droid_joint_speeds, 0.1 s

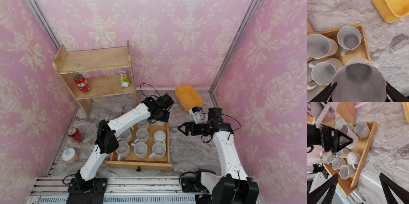R joints -9 63 51 -53 -42 -10, 251 -233 195, 42 61 -67, 31 -79 -53, 94. L joints -52 134 133 -69 -11 -36, 350 -94 156, 37 -15 -92, -26 -96 5, 74. Camera -125 -55 890, 63 0 -77, 0 -100 -1

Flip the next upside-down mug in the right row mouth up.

[0.01, 0.05, 0.06, -0.08, 0.08, -0.11, 0.00, -0.01, 0.00, -0.13, 0.15, -0.02, -0.01, 0.34]
